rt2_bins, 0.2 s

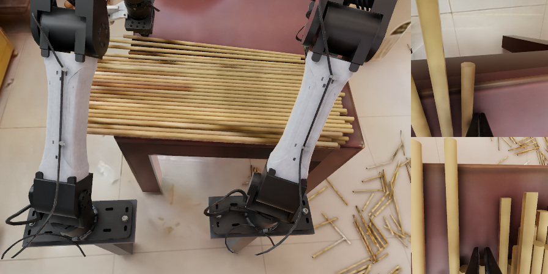R 367 -382 15, -16 -27 -95, -99 9 14, 8. L 514 79 14, 18 -2 -98, 98 -9 18, 3. Camera -124 -36 608, 46 -6 -89, -5 -100 4

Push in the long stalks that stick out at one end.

0 129 137 128 129 130 128 234 126 128 128 128 129 128 247
